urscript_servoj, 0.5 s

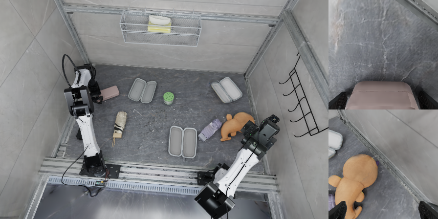R joints -40 43 44 -39 0 0, 196 -469 201, 58 -49 -65, -65 -76 1, 93. L joints 15 140 121 -73 0 -104, 451 437 14, -2 0 -100, 87 50 -2, 93. Camera -180 -24 985, 51 2 -86, 7 -100 2
servoj([-0.6985, 0.7582, 0.7607, -0.6862, 0.0001, -0.0064]) # right
rq_move(1) # right
servoj([0.2670, 2.4355, 2.1082, -1.2680, -0.0008, -1.8089]) # left
rq_move(1) # left

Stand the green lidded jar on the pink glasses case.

servoj([-0.6985, 0.7582, 0.7629, -0.6873, -0.0017, -0.0079]) # right
rq_move(0) # right
servoj([0.2669, 2.3909, 2.2765, -1.4717, 0.0128, -1.8082]) # left
rq_move(0) # left
